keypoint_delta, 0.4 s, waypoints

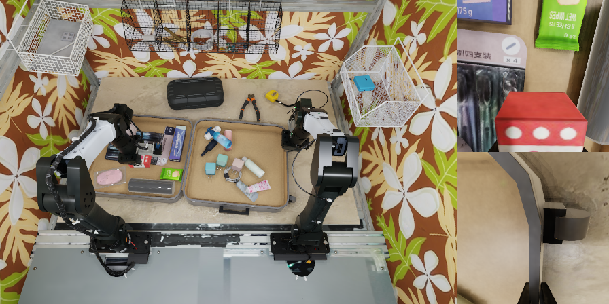R 252 906 504, -15 99 7, 98 15 -8, 9. L -311 867 433, 13 99 2, 0 2 -100, 41. Camera 958, 2 88 47, 100 -2 0

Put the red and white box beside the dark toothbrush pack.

R500500500504501500496499500 L493530494507496531510499448
